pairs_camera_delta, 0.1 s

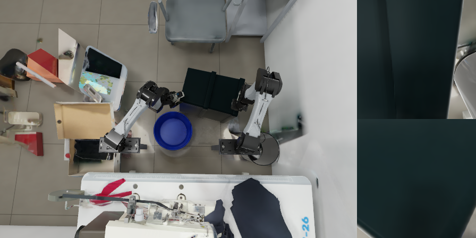R 13 -144 1336, 78 -18 60, 32 94 -14, 53. L 404 -77 1300, 7 17 98, 97 24 -11, 0. Camera 1705, 0 -16 -99

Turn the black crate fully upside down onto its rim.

R: position x=+25 y=-5 z=-26 rotation rx=+2.5 ry=+2.8 rz=+2.7 grip=-1 | L: position x=+11 y=+13 z=+4 rotation rx=-1.5 ry=+0.2 rz=+0.5
